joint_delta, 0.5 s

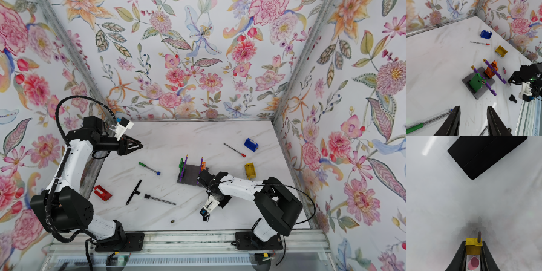R joints 48 90 47 -47 9 -87, 180 -144 29, 11 -11 -99, 71 70 0, 16. L joints 11 88 86 -67 57 40, 336 223 286, 33 -79 -51, -74 -55 38, 33. Camera -120 -61 901, 64 0 -77, -1 -100 0

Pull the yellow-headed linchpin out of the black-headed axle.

R500518483537500499484 L501506508511515501501
